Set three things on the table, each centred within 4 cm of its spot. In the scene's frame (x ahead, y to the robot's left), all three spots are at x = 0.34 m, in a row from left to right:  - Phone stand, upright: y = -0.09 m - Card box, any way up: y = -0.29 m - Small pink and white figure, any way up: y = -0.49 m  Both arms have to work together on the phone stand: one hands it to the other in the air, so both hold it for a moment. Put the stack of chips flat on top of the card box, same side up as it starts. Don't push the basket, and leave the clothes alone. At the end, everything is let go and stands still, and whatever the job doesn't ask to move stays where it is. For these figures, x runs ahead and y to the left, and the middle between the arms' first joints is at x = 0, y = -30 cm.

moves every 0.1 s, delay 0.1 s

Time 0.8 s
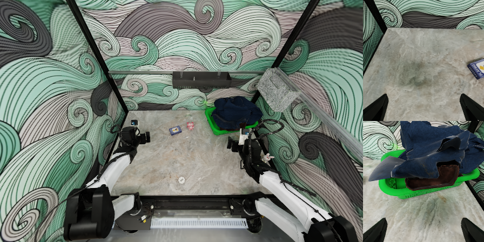C549 R582654354510539591600494492096 L434659368500556583600501500096

R466485498490500500500 L536477487486523501500
R470490504492501500500 L536481490488521501500
R482493504495503500500 L528488493491516501500
R479492508498502501495 L527492498492515502500
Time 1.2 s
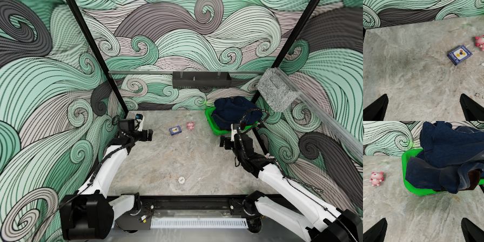C549 R568649354504548588600494499096 L444651366516565574598500479096

R475488512500501501495 L529493502492515502500
R464485518500500502500 L536488508493517502500
R474486515 L527487506496513501500
R475487515501501502500 L526489507496513502500
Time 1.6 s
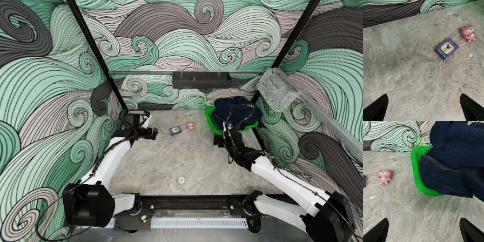C549 R559649357501551586600494502092 L452650367524572565594499466096

R473489517501500502500 L527493508495514502500
R463490522501499502500 L534493513494517503500
R472491517 L526494509496513502500
R473492517502499502500 L525497508496513502500
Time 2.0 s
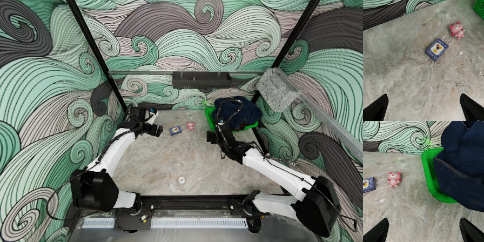C549 R549649362498553585600495505092 L460649371531576558589499454096

R472492520502499503500 L526499510496514503500
R463493525502498503500 L531500516495517503500
R470493520502499503500 L525499511496514502500
R471498520503498504495 L521505509496514503500
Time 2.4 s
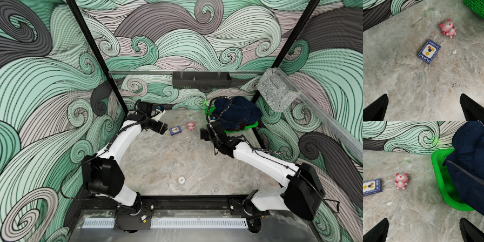C549 R541651368496555583600495508092 L468650376535580549582499443096

R471501523503498504495 L520508509496515503500
R464506528503496505500 L524512516495517504500
R469502522503496505500 L520509511496514502500
R472506521503496505500 L516513509496515503500
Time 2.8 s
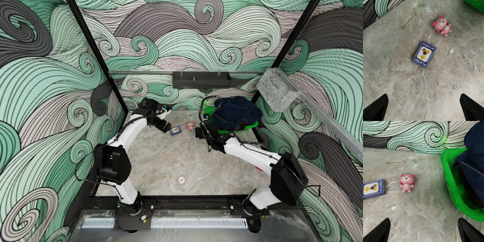C549 R534656374495557582599494510087 L473655381538583541575499433096

R474508523503496505500 L512515508496516503500
R471515528503495506500 L513519514496518504500
R477511522503495505500 L511516509497514503500
R481513522503495505500 L509518506496515503500
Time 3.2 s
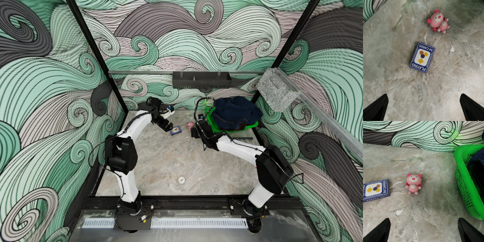C549 R528664378491559580599496514087 L476662385539586532565499424096

R482512524504495505500 L509518506496516504500
R482520529504495505500 L510521512497518504500
R486515524503496504500 L508519506496515503500
R485513524503495504500 L508521502495515503500
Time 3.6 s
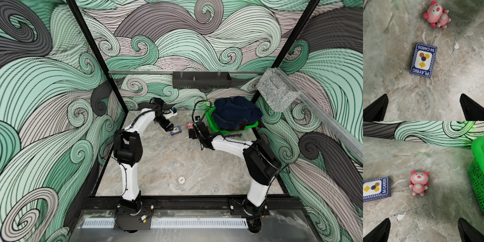C549 R525674383487560579598498518087 L477669390538589525555500417096

R484507525504495505500 L508518501496514503500
R484507527505495505500 L509517504497514503500
R486510523504496504500 L509517502496513503500
R488508519504496503500 L509515499496511502500
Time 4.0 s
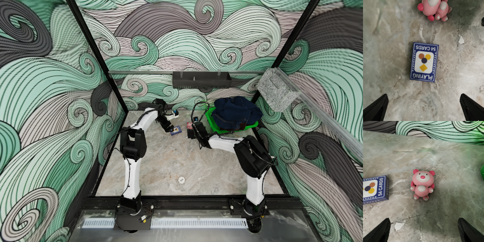C549 R522681388483561578598500521087 L478676392537591518545500411096

R488501519504497503500 L508512497497509501500
R489497519505497503500 L507510495497506501500
R491494518505498503500 L508508497498504500500
R492496516504498503500 L508508498498503500500
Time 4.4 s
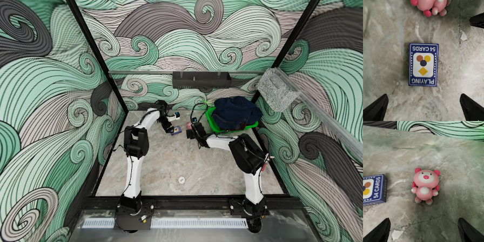C549 R521685391481561577597500523087 L479681393536592514539499408096

R493498515503499502500 L508507499498503500500
R493498515503499502500 L508508500
R493498515503499502500 L507507501
R494496512503499502500 L506504500
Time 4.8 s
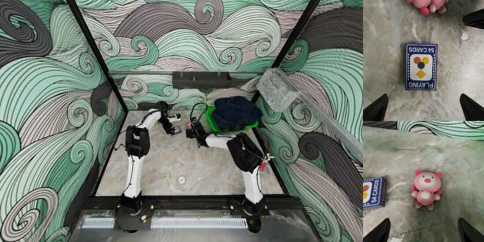C549 R520687393481561577597501524087 L480684393536592512538497408096

R495495511503499502500 L506501500
R495493509504499502500 L505500500
R495493509504499502500 L505500500
R496493509504499502500 L505500500
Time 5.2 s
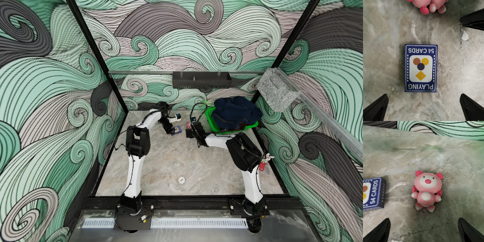C549 R519687394480561577597501524087 L481684393536592512538497408096

R496494509503500502500 L505500500
R497495507503500502500 L504500499
R497495505 L503500498
R499497502 L501499498
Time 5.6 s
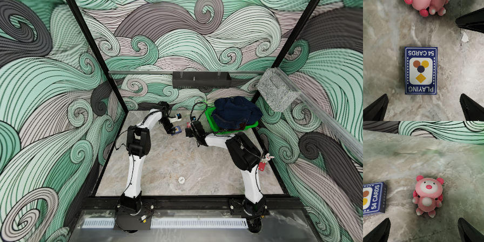C549 R519686395479559578597502525087 L482684393536592512537498407096

hold
hold
L500501498
L500501498
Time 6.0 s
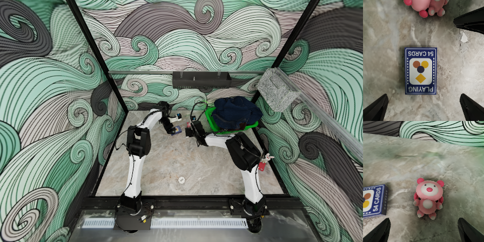C549 R518685396479557579597502525087 L482684393536592512537498407096

hold
hold
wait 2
L503507504
L506514508
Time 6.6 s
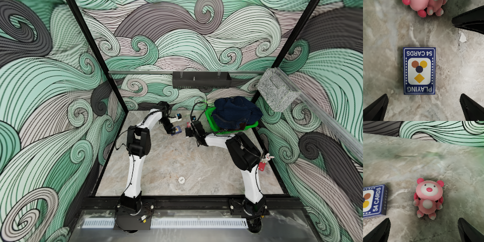C549 R518685396479557579597502525087 L482684393537592512537497407096

L509521510
L511522509
L510517510
L509511511503499499500
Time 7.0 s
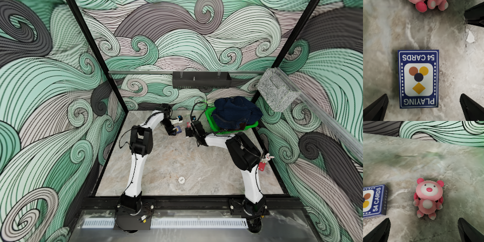C549 R518685396479557579597502525087 L484692394536593508535494407096

L507507512504499499500
L506504511504499499500
L506504510504499499500
L506504509503499499500
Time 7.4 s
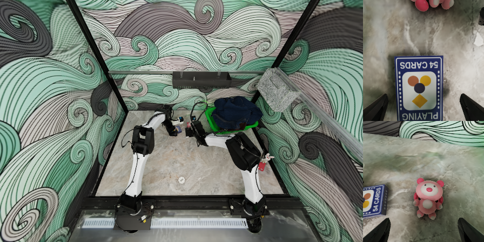C549 R518685396479557579597502525087 L485695395536593509535495406096

L506505508503498499500
L506507507502498499500
L505505506502498499500
L503504505
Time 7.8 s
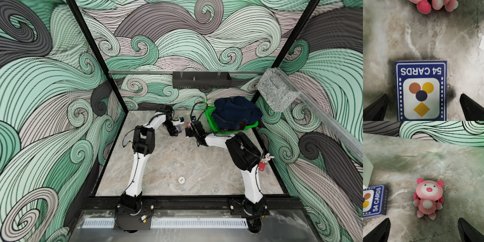C549 R518685396479557579597502525087 L487697396537592510535496406096

L502502505
L502501504
L502500504
L502500504
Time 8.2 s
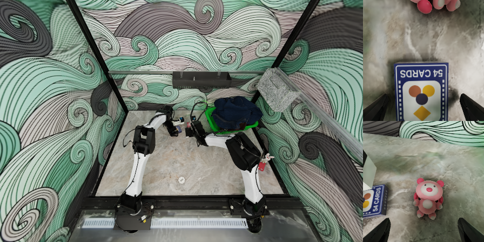C549 R518685396479557579597502525087 L487698396537592510535496406096

L502500503
L502501502
hold
hold
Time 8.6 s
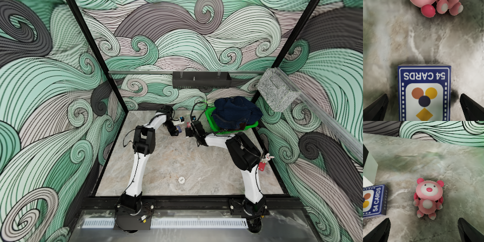C549 R518685396479557579597502525087 L487697397538592511536497407096

hold
hold
hold
L499500499500500501460
L499500499500500501460
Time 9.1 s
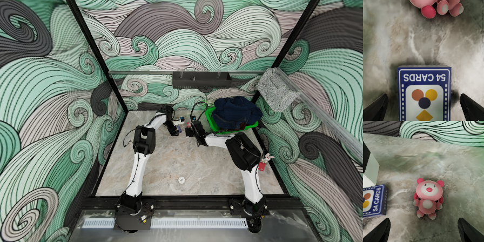C549 R518685396479557579597502525087 L488698398538592512536497407087

L499500499500500501460
L499500499500500501460
L499500499500500500460
L499500499500500500460
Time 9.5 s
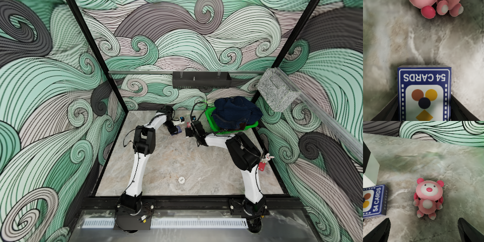C549 R518685396479557579597502525087 L488698397538592512536497407060

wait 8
R500503505
R501505511
R501510521
R499510528
R498508527500499500500
